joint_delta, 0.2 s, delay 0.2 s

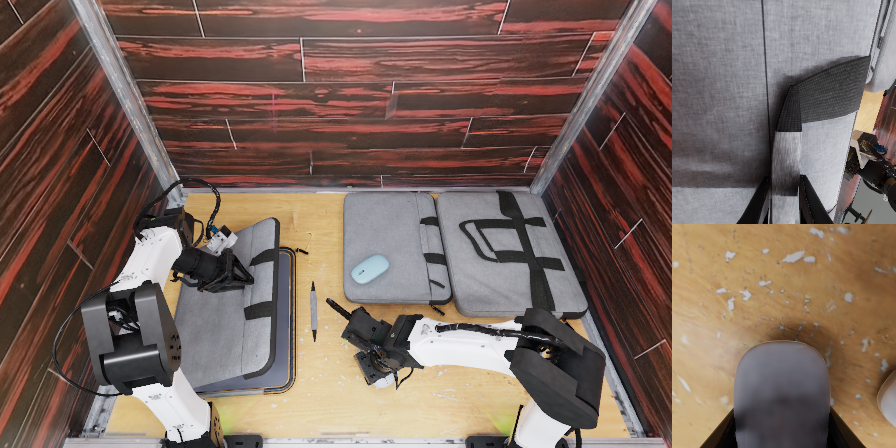R joints 61 99 55 -35 8 31, 178 -33 31, 21 10 -97, 47 -88 1, 57. L joints 12 99 77 -70 40 8, 319 264 151, 10 -64 -76, 5 -76 65, 18. Camera -124 50 905, 63 1 -78, 1 -100 -1

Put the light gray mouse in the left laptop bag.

R476497536505462532489 L500500500500500500482
